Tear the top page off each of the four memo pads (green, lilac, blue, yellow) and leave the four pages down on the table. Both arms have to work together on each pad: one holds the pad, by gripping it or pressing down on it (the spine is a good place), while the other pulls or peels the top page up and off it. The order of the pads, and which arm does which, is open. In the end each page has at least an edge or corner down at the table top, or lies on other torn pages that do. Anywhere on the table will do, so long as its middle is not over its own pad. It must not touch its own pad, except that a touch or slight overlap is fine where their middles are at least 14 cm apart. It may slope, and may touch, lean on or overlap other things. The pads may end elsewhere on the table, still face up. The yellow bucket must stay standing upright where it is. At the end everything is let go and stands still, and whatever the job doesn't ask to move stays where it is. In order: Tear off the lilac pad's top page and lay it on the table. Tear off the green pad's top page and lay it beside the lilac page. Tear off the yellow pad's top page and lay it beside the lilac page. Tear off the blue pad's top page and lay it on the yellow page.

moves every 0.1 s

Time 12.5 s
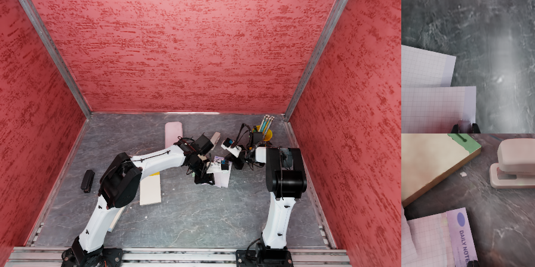C551 R532714387434567534545499589000 L516706350552584484495484401008

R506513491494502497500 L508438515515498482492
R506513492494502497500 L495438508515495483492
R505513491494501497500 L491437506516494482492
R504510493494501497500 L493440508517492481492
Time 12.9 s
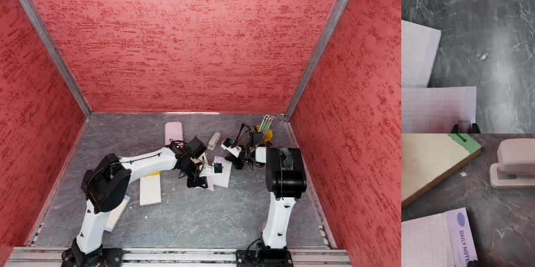C551 R532714387434567534545499589000 L507704345551585486500484401008

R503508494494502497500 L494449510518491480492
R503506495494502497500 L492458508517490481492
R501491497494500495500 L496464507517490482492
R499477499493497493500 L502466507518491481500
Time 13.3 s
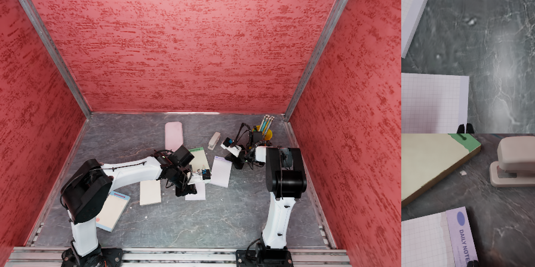C551 R533714387436570532546502589000 L495706338550586492509485402000

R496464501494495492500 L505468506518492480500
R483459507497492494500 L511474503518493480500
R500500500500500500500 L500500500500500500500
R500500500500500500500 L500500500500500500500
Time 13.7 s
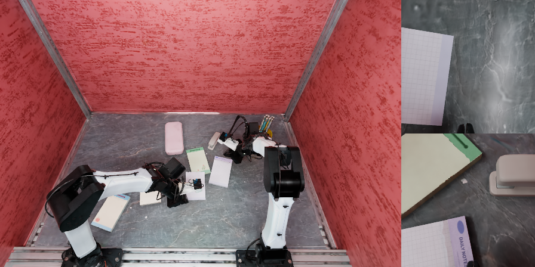C551 R531711387440576525543504590000 L487713331545589492516483403000

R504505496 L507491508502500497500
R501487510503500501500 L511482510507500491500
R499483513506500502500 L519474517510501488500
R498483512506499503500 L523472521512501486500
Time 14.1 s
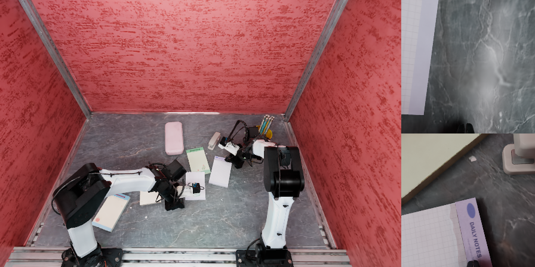C551 R533714384442579523544507589000 L483717327539591486517478404000

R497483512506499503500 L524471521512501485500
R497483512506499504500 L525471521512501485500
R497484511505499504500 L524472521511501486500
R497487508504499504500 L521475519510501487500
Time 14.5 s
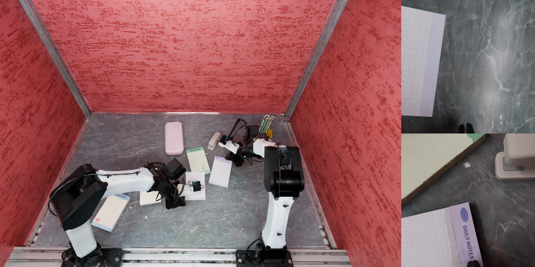C551 R533712387442578525544505590000 L485714329543590490517482403000

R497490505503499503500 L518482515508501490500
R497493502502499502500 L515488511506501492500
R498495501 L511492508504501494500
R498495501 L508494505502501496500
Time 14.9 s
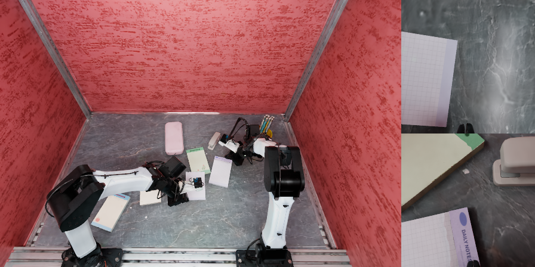C551 R532711387440576525544505590000 L489711332549587495515486402000

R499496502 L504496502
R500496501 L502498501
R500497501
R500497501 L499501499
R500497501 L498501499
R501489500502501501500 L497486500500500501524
